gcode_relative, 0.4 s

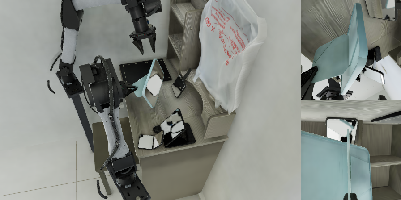R 219 -3 109, 95 -10 -30, 10 99 -3, 2. L 319 42 244, 5 -42 -91, 71 -62 32, 49. Camera -105 -642 832, 36 56 -75, 84 -54 0

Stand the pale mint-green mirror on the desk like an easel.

T1 G91 G1 X0.0 Y0.0 Z0.0 A0.0 B0.0 C0.0 S0.0
T2 G91 G1 X11.6 Y-18.6 Z-31.2 A3.0 B0.5 C-7.7 S36.5
